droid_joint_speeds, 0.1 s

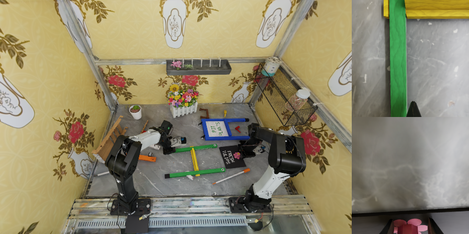R joints -14 102 58 -49 -8 74, 276 -341 18, -3 17 -98, -100 -4 2, 38. L joints -29 105 65 -35 20 55, 298 82 50, 4 -42 -91, -100 -10 0, 0. Camera -140 64 889, 65 0 -76, -1 -100 -1

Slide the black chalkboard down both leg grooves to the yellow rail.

[-0.01, 0.03, 0.04, -0.05, 0.02, 0.01, 0.60, 0.00, 0.00, 0.00, 0.00, 0.00, 0.00, 1.00]
